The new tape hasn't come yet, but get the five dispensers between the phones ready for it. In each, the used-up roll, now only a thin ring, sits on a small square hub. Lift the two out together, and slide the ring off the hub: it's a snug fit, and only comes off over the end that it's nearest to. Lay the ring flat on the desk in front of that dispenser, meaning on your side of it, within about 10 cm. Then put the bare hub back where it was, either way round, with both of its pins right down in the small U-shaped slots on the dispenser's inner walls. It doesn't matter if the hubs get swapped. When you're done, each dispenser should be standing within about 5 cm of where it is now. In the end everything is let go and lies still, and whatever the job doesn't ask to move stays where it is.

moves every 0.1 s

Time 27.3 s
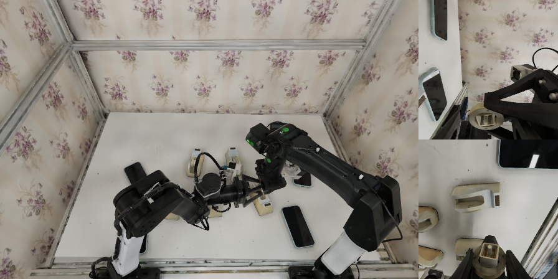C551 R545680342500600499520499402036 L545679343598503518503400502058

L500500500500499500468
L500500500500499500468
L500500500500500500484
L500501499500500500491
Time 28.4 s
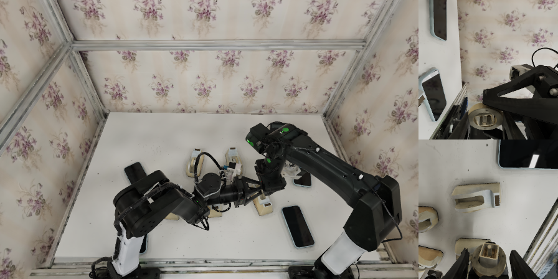C551 R545680342500600499520499402046 L545679343598503518502400502037

R513502504492500498500
R513502504491500498500
R513500503492500498500
R509498499495498499500
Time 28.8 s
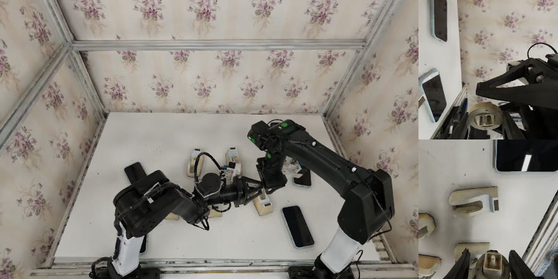C551 R547681344501600492518492402045 L545679343598503519502400502037

R506497498497498499500
R506497497
R505497498
R505497498
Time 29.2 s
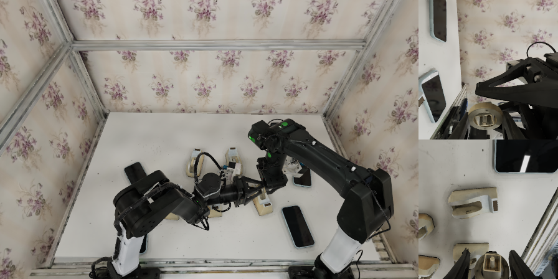C551 R547681344502600491519491402045 L545679343598502519502400502037

R505497498 L500502499
R504498498 L500502499
R503499499 L499502499
R502499499 L499502500
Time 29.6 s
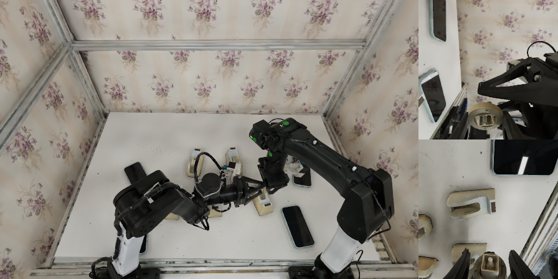C551 R548681344502599490520490402045 L545679343598502519502400501037

hold
hold
hold
hold
R498501499501500500483
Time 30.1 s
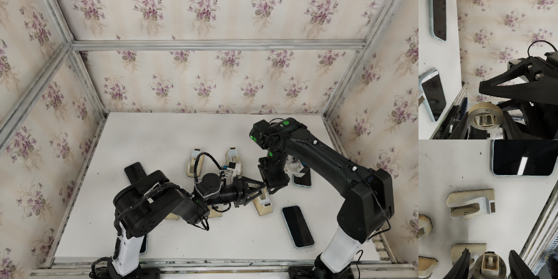C551 R548681343502599490520489403041 L545679343598502518502400502037

R496500498501500500483
R492500496501500500491
R490500495
R491500495
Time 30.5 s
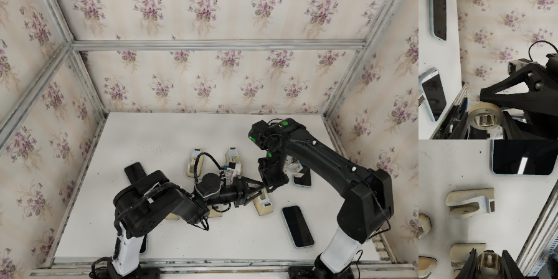C551 R548681343503599490520489403028 L545679343598502518502400502037

R493500497
R494500498500501501480
R494500498500501501480
R493500498500501501490
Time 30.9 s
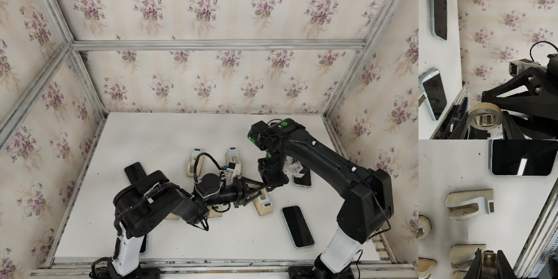C551 R548681343504599490519489402017 L544679343598502518502400502037

R492500498500501502492
R493500499500500502492
R493500499500500502492
R493500499
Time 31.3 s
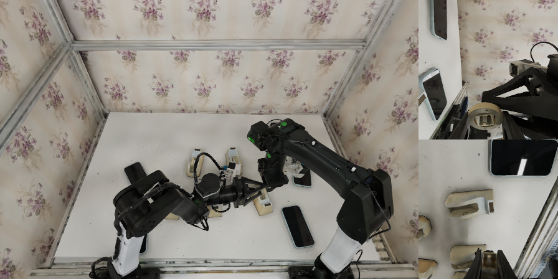C551 R548681343505599490519489402017 L544679343598502518502400502037

R493500499
R494501499
R494501499 L500500500
R498501500 L497500500
R501501501 L493500499
R506501502 L488500498
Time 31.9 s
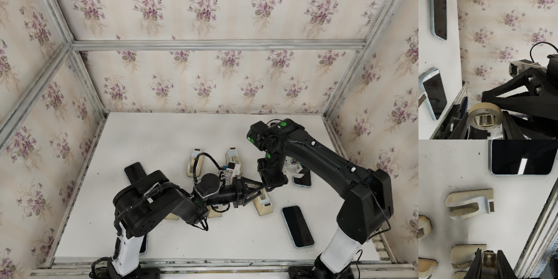C551 R547681343505599490518490402017 L544679343598502518502400502037

R512501502 L484500497
R522504508 L482501495502502504490
R531507513501499499490 L481503494504504508490
R545515529503498497490 L485506491511510516490
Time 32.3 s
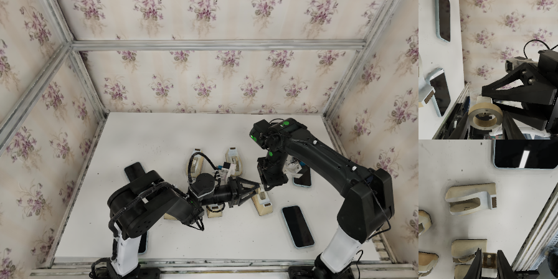C551 R548681345497599489519490402017 L539680343598505518505400499037

R552522541505497495490 L489510488517516523490
R551532551507493495490 L497514484523522532490
R549542556507491495490 L502516484528526537490
R543549549507491495490 L501521483530529542490
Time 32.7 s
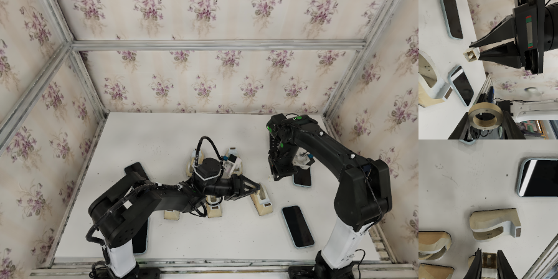C551 R558688357496600492520493402017 L540680342597524508525406478037

R538552541507491495490 L496530479530530546490
R528554526506492495490 L491538476528530549490
R522555517506494495490 L489541473529531551490
R518550511505495495490 L485551475527530551490
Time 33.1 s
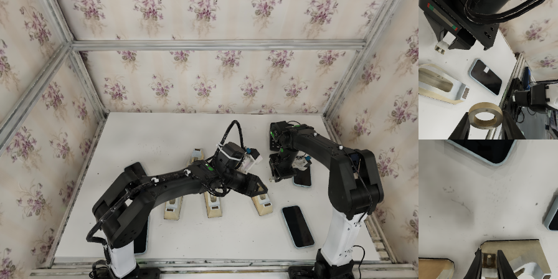C551 R564707365495600495526496403017 L545682341580560499546438436037

R517545509505497494490 L478561479525527551490
R516530510505498494490 L473568484523524548490
R517520508505499494490 L474567489523522544490
R518511506504499494490 L476561494520519537490
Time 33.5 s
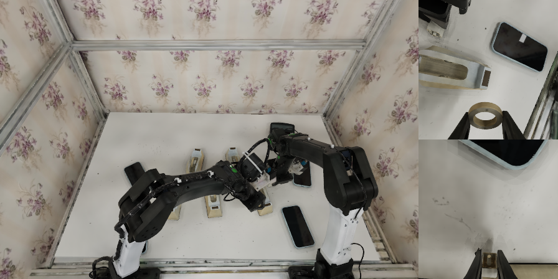C551 R563715367495600498527499404017 L543700337549587503546477415037

R519509502502500494490 L479554498518517531490
R519507499501500494490 L482539500513512522490
R520507498500500493490 L486527501510508516490
R519507497499500493490 L490515501506505510490
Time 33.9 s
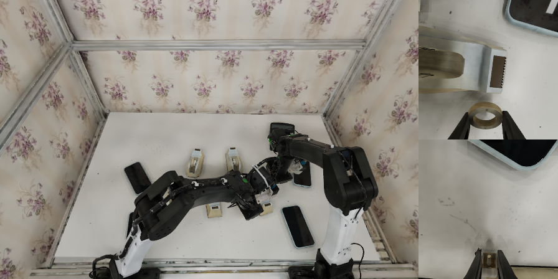C551 R563716368495600500528501404017 L540712337532594510539497408037

R520506497499500493490 L492510499503503507490
R518506497499500494490 L493507497500502506490
R513504498500500496490 L493507496499502505490
R507502499 L493506495499502505490
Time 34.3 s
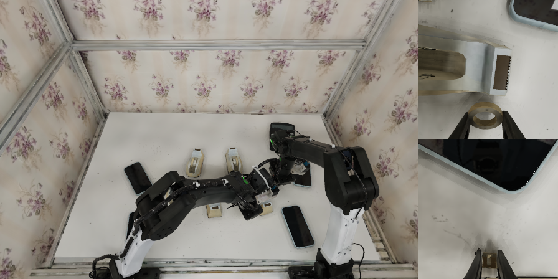C551 R567717367499600499528499404017 L540713337531594512538500407037

R503501500 L494505495499502504490
R503500500 L494505495499501504490
R502500500 L494505495498501504490
R502501500 L494505495498501504490
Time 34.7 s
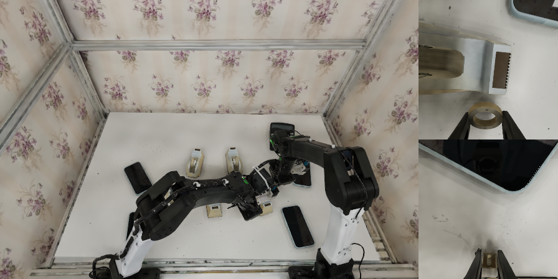C551 R567717367499600499528499404017 L539714337529595512537500407037

R502500500 L495503496499501503490
R502500500 L498500498
R502500500
R502500500 L501498500
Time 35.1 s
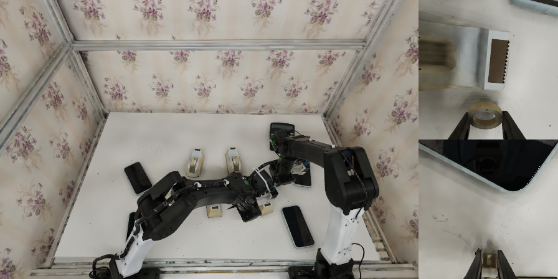C551 R567717367499600499528499404017 L538715336527596511536500407037

R502500500 L501498501
R502500500 L501498501
R502500500 L501498501
R502500500 L501498501
R502500500 L501498501
R502500500 L501498501
R502500500 L501498501
R502500500 L501498501
R502500500 L501498501
R502500500 L501498501
R502500500 L501498501
R502500500 L501498501
R502500500 L501498501
R502500500 L501498501
R502500500500500499520 L501501501500499499508
R502500500500500499520 L502503501
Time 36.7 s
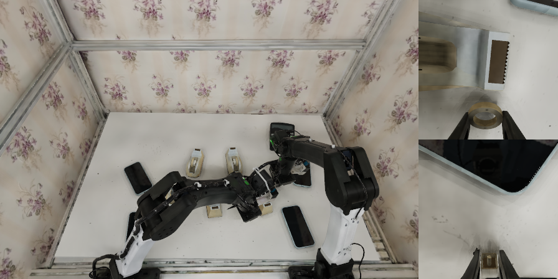C551 R568717367500600499528499404028 L538714336527596511536500407037

R500495500500500499515 L502509500
R495490500 L502515500
R491489499 L500518499
R487489499 L498521498
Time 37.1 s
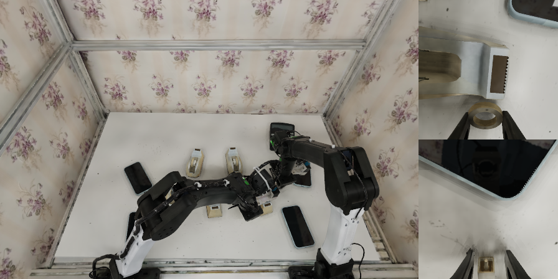C551 R569718367502600498528498404035 L540714337530594513536501407037

R486491500 L495522496498500503514
R483492500 L493521495497500504514
R485492501 L492520494497500504508
R488493502501502502500 L492519494497499504500
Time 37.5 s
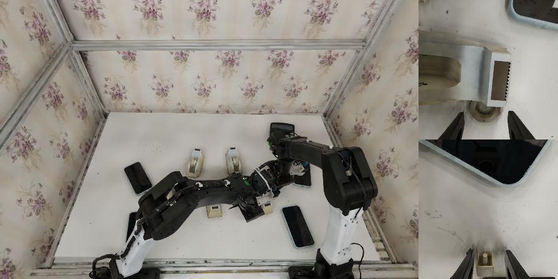C551 R566718366502600498529498404035 L541715338531594513536501407050

R491492503501502502500 L492518494497499504500
R492492503501502502500 L492518494497499504500
R492493503 L492516494497500504500
R492492503501501502500 L494511496498500503500
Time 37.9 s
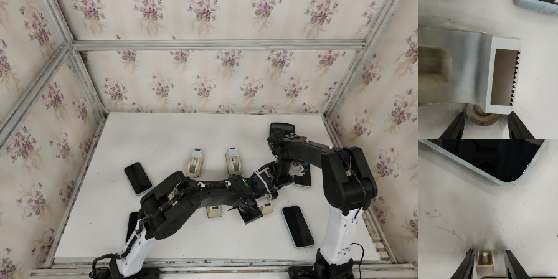C551 R566718366502600498528498404035 L539718337528595512536501407050

R493493503 L497505497
R494494503 L497505497
R496496501 L497505498
R497497499 L497505498
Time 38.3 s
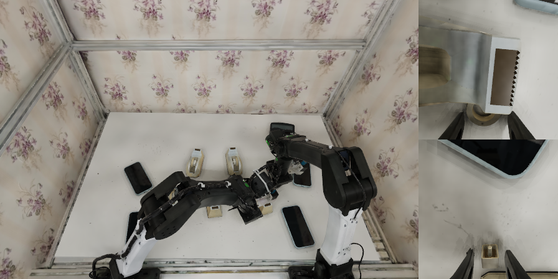C551 R565716367502600499528499404035 L539718337528595512536501407050

R498498499 L497505498
R498498500 L497505498
R499498501 L497505498
R499498501 L497505498
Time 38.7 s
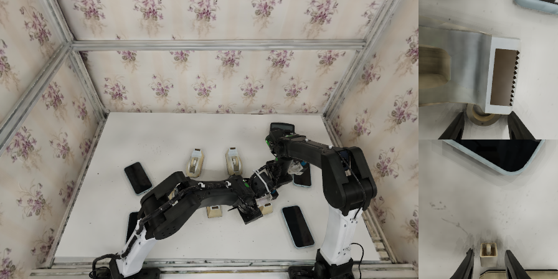C551 R564716366501600498528498404035 L539718337528595512536501407050

R500498501 L497505498
L497505498
L497505498
L497504498
L497505498
R500499501501500500476 L497505498
R500499501501500500476 L497505498
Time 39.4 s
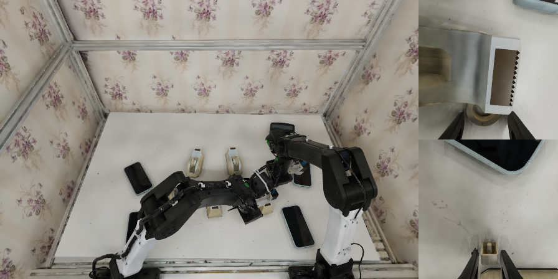C551 R564716367501600499528499404021 L539718337528595512536501407050

R500500501501500500486 L497504498
R500501500500500500495 L497505498
R500501500500500500495 L497505498
R500501500500500500495 L497505498
R500501500500500500505 L497505498
L497505498
R500498500 L497503498500500501508
R500495500 L497502498500500501508
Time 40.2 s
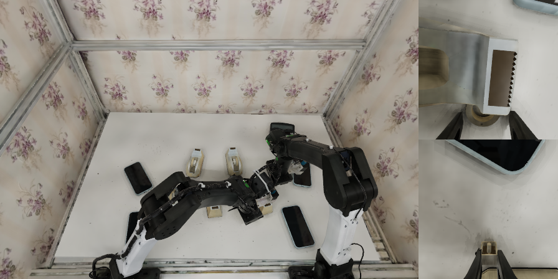C551 R564716367500600499528499404017 L540718337529595512536501407055

R500481500 L497490499505503500505
R500468500501500501500 L496479500509505499500
R496453497502500501500 L496459500516510497500
R493446492502500502500 L497438501523514496500
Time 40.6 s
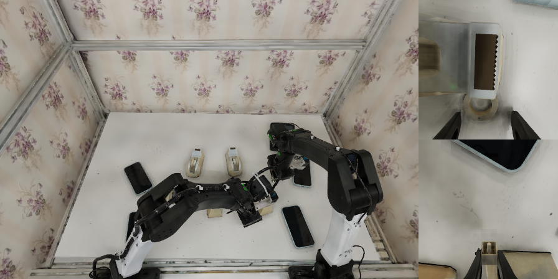C551 R563706368499600503528503404017 L538717335528595516531507405057

R481456480502501502500 L497419507530518492500
R471469470501501502500 L499404514535520487500
R465491463499501502500 L486407522540523485500
R465509462498503501500 L476414528544525484500
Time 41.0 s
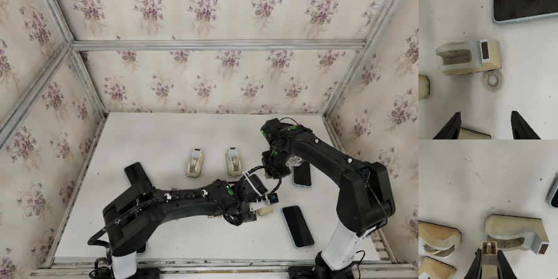C551 R554694363496599510531511405017 L534699335539587532515528405057

R477522471496504499500 L463427534549528484500
R486524483496505499500 L457431542553529482500
R495518495498505499500 L457436544556531480500
R500515499498504499500 L462436541559535478500
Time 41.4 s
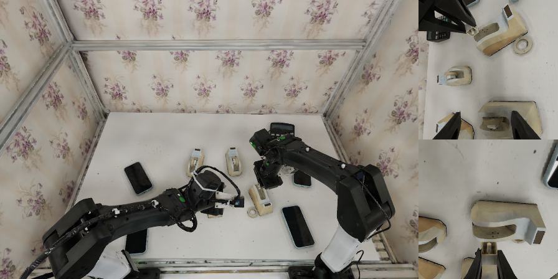C551 R547698355496600507530508405017 L511692345558564550496564423057

R502514498497503498500 L465441537562538477500
R503513498497502498500 L466445532564540477500
R504513497496502498500 L472446524563539478500
R504513497496502498500 L478447516561539481500
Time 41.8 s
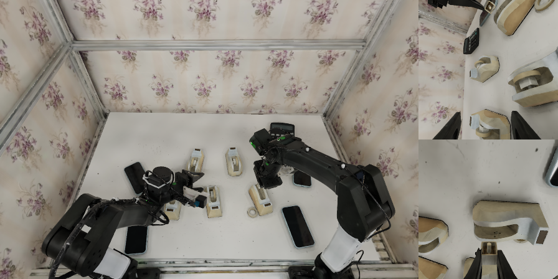C551 R547698356495600508528509405017 L494693356577536553494587450057

R504513497496502498500 L490445506554533484500
R503512497497501498500 L496445499547527488500
R502508498 L503449493536520492500
R501504499 L505457493527514495500
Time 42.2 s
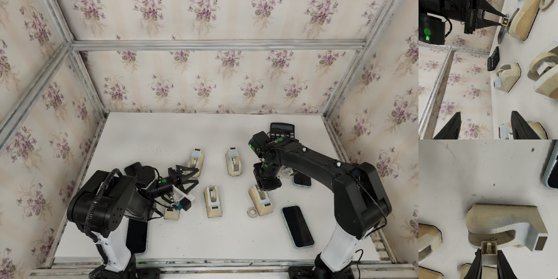C551 R547701354497600505528506404017 L490688359591510541498598482057

L503465498520508496500
L501473502515504497500
L500478504511502498500
L499480505509501499500
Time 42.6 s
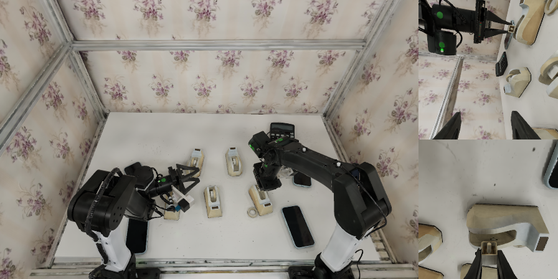C551 R547701355497600505528506404017 L491683357593503536500600492057

L499483505508501499500
L500486503506500499500
L500490501504500499500
L500494500
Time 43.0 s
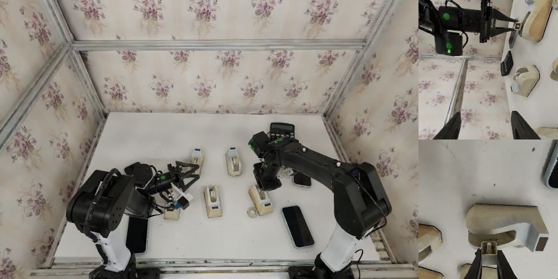C551 R547701355497600505528506404017 L491680358594500535501600498057

L500497500
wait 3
R501501499499500499500
R501502499
R502502498
R502501498
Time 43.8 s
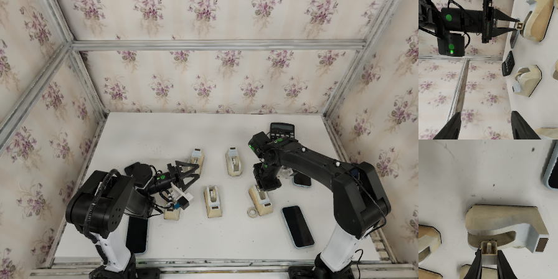C551 R547702354497600504528505404017 L491679358594500535501600499057

R502500498
R501500499
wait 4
R502500498498500499500
R503501497
R502505496496500498500
